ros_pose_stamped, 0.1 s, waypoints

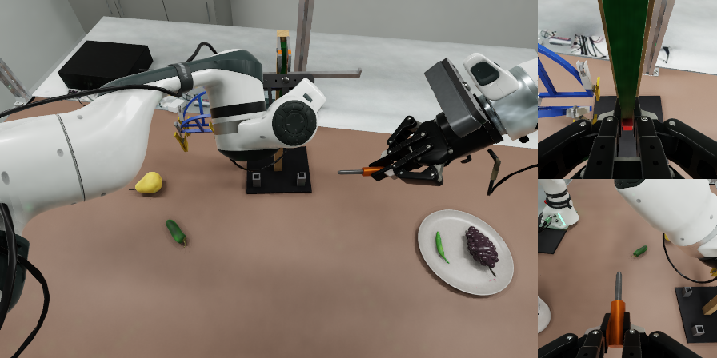R 476 -161 426, -11 68 -73, 99 16 0, 17. L 728 40 289, 73 13 -67, 17 -99 -1, 13. Camera 147 -15 839, 56 9 -82, 15 -99 0
right_pose: {position: {x: 0.4759, y: -0.1610, z: 0.4264}, orientation: {x: -0.602, y: -0.709, z: -0.239, w: 0.279}}
right_gripper: {position: 0.0172}
left_pose: {position: {x: 0.7280, y: 0.0398, z: 0.2891}, orientation: {x: -0.910, y: -0.075, z: -0.406, w: 0.037}}
left_gripper: {position: 0.0133}

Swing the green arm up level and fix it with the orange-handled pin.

right_pose: {position: {x: 0.4758, y: -0.1612, z: 0.4264}, orientation: {x: -0.603, y: -0.708, z: -0.238, w: 0.279}}
right_gripper: {position: 0.0000}
left_pose: {position: {x: 0.6888, y: 0.0319, z: 0.2968}, orientation: {x: -0.910, y: -0.072, z: -0.408, w: 0.034}}
left_gripper: {position: 0.0000}
